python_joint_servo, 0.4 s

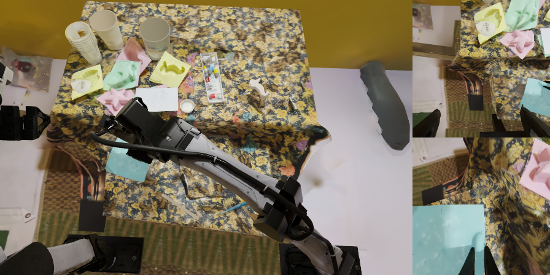R joints 60 141 142 -56 -4 -14, 297 221 155, 22 54 -81, 96 -29 6, 9. L joints 30 86 106 -86 15 27, 288 425 307, 47 -3 -88, -1 -100 2, 92. Camera 74 23 816, 35 1 -94, 4 -100 0
right.servo_j([1.042, 2.465, 2.486, -0.982, -0.075, -0.238])
right.gripper.move(0.009)
left.servo_j([0.522, 1.503, 1.842, -1.504, 0.265, 0.474])
left.gripper.move(0.092)

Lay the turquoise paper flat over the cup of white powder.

right.servo_j([1.042, 2.440, 2.412, -0.950, -0.073, -0.238])
right.gripper.move(0.000)
